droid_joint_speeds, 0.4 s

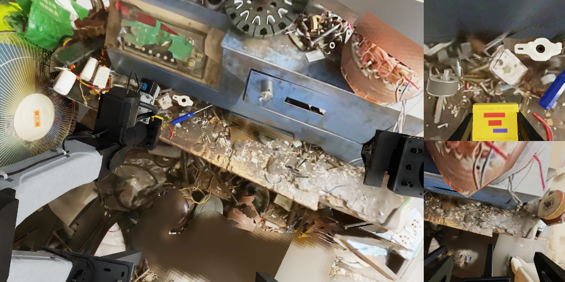R joints -12 78 97 -84 -5 -10, 273 -272 305, 43 0 -90, 0 -100 -1, 92. L joints -11 97 38 4 0 0, 364 160 15, 57 -11 -81, -20 -98 0, 46. Camera 135 -30 708, 28 5 -96, 16 -99 0

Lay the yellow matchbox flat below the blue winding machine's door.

[0.00, 0.00, 0.00, 0.00, 0.00, 0.00, 0.00, -0.28, -0.36, 0.05, -0.33, -0.22, -0.29, 0.61]
